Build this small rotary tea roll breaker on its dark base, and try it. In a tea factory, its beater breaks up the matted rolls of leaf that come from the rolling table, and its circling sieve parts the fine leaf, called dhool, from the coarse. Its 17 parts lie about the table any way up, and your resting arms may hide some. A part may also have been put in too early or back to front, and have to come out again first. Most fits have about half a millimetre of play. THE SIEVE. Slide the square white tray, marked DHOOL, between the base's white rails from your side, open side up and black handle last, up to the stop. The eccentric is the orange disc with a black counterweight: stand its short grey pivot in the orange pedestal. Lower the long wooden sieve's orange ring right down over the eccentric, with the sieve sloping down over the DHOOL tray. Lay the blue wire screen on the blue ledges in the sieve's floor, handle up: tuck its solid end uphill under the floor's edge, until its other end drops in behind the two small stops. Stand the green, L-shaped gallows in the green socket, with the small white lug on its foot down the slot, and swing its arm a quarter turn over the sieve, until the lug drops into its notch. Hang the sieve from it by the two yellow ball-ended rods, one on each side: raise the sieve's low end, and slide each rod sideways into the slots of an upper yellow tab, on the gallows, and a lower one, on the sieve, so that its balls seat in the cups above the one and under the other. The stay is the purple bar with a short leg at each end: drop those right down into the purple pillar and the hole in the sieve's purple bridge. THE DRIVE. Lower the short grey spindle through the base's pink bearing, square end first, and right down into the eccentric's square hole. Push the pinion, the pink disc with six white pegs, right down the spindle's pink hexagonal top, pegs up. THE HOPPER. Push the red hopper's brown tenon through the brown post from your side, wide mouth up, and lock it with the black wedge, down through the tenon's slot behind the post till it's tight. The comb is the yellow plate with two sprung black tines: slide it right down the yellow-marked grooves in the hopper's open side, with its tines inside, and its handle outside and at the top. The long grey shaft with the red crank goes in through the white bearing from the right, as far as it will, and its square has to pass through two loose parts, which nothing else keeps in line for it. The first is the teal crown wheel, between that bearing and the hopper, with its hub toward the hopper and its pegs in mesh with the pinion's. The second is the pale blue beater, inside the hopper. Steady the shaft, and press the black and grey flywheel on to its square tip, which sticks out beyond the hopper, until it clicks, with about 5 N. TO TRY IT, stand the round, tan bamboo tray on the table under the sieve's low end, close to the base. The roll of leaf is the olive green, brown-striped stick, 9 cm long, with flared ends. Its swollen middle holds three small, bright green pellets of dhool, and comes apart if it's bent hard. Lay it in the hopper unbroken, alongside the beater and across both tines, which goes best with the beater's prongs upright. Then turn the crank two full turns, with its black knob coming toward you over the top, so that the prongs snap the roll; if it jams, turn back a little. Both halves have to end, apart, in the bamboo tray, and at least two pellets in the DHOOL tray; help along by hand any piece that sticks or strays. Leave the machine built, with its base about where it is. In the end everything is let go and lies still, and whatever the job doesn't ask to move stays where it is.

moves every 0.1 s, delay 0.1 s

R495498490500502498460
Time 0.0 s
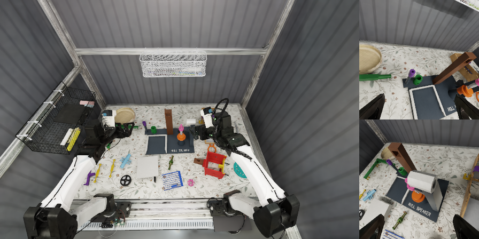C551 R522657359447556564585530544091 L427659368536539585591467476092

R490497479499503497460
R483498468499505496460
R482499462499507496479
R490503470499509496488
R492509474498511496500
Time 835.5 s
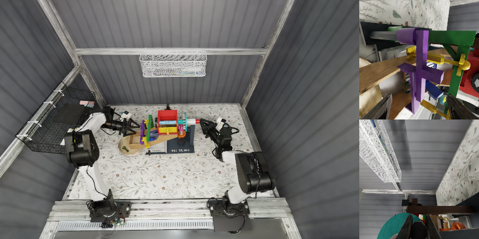C551 R531670383446499584500600501017 L435687377585551510551414502072

L501493482480496492500
L501496480481496494500
L501497481482497495500
L500497482483497495500
L500497482483497495500
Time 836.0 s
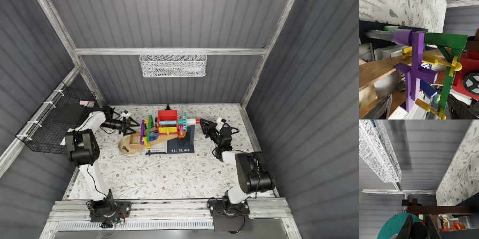C551 R531670383446499584500600501017 L435685377587549509548413507072

L505501484485497496500
L510504487487498497500
L515508488490499498500
L517508491493500498500
L520507492495501499500
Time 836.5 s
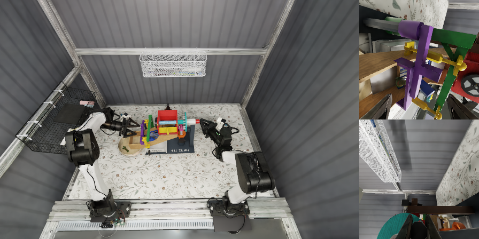C551 R531670383446499584500600501017 L437688375588547507545413517072

L520504494497501499500
L518503495
L518503495
L516501495
L515499494
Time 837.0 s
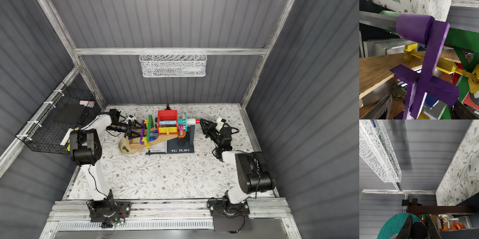C551 R531670383446499584500600501017 L443692375588546505545413519072

L513497495
L511495494
L511494494
L510495494
L510496494
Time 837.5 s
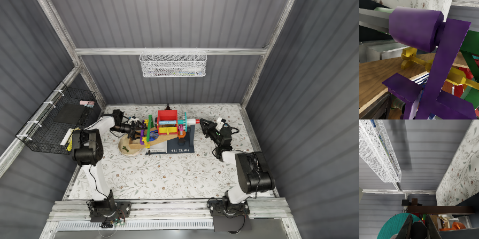C551 R531670383446499584500600501017 L446694375589545505544412519072

L510497494
L507496493
L505494493
L503493493
L502493492
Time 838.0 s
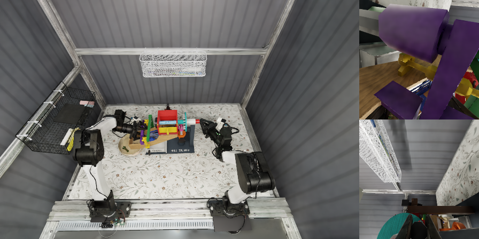C551 R531670383446499584500600501017 L449695376589545505543412519072

L502493491
L502493491
L502494493
L501497494
L500501496
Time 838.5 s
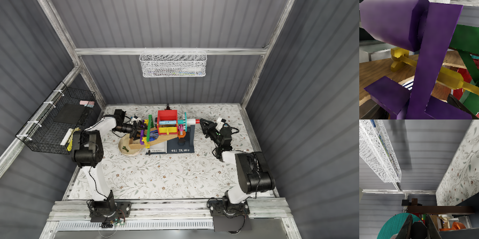C551 R531670383446499584500600501017 L449692375589545506544412518072

L499503497
L500503498
hold
hold
hold
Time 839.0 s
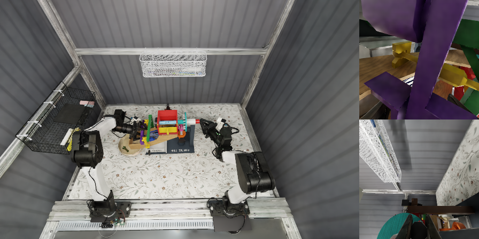C551 R531670383446499584500600501017 L449693374588546505545413520072

hold
L497499500
L494498499
L491497498
L489496499
L488494499
L487493499
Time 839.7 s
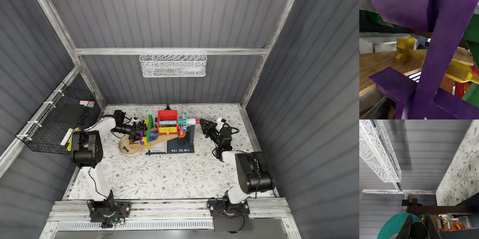C551 R531670383446499584500600501017 L448693372588547503545413522072

L490493498503500500500
L493494496504500500500
L496494494504500500500
L497495492504500500500
L497496493504500500500
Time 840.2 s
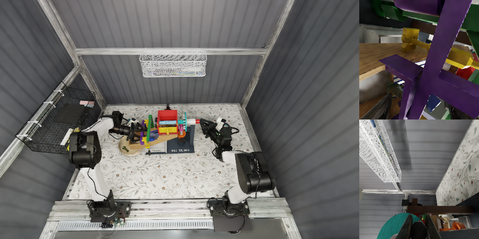C551 R531670383446499584500600501017 L446692369588547503545414523072

L498497494504500500500
L499498498504500500500
L501499501505500500500
L502499504505500500500
L503499505504500500500
